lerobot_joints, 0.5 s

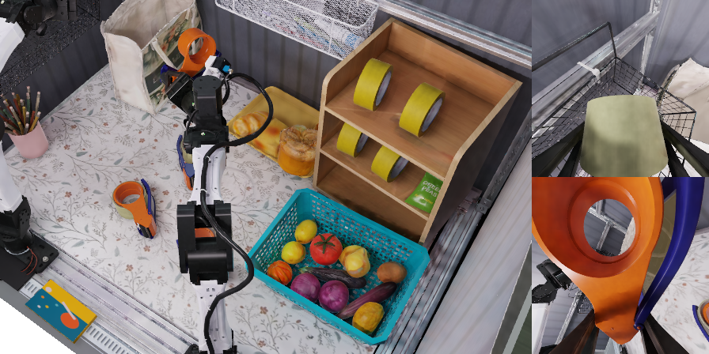R joints 36 111 95 6 -28 57, 428 105 314, 43 89 -14, 38 -32 -87, 46. L joints 17 100 112 -46 -18 -5, 450 499 353, 66 54 -52, 58 -81 -10, 86. Camera -249 -593 1248, 49 33 -81, 55 -83 -1
{"right_j1.pos": 35.9, "right_j2.pos": 110.6, "right_j3.pos": 94.8, "right_j4.pos": 6.2, "right_j5.pos": -28.2, "right_j6.pos": 56.5, "right_grip.pos": 51, "left_j1.pos": 17.3, "left_j2.pos": 100.4, "left_j3.pos": 111.8, "left_j4.pos": -45.6, "left_j5.pos": -17.6, "left_j6.pos": -5.3, "left_grip.pos": 95}

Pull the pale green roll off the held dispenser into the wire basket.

{"right_j1.pos": 35.9, "right_j2.pos": 110.6, "right_j3.pos": 94.8, "right_j4.pos": 6.3, "right_j5.pos": -28.1, "right_j6.pos": 56.5, "right_grip.pos": 2, "left_j1.pos": 17.8, "left_j2.pos": 99.9, "left_j3.pos": 108.6, "left_j4.pos": -39.4, "left_j5.pos": -15.5, "left_j6.pos": -6.2, "left_grip.pos": 91}
